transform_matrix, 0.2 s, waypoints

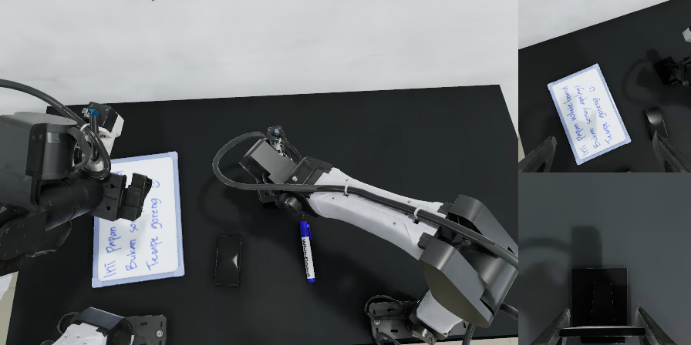R 306 -39 57, 42 5 -91, 13 -99 1, 58. L 245 227 287, 49 -16 -86, -32 -95 0, 91. Camera 55 17 807, 34 -2 -94, -5 -100 0
right matrix: 0.899 0.135 0.416 0.306 0.126 -0.991 0.049 -0.039 0.419 0.009 -0.908 0.057; gripper: 0.058
left matrix: 0.812 -0.320 0.488 0.245 -0.275 -0.947 -0.164 0.227 0.515 -0.001 -0.857 0.287; gripper: 0.091

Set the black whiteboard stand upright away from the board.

right matrix: 0.902 0.143 0.407 0.305 0.133 -0.990 0.052 -0.037 0.410 0.007 -0.912 0.053; gripper: 0.053
left matrix: 0.813 -0.316 0.489 0.246 -0.272 -0.949 -0.161 0.227 0.515 -0.002 -0.857 0.287
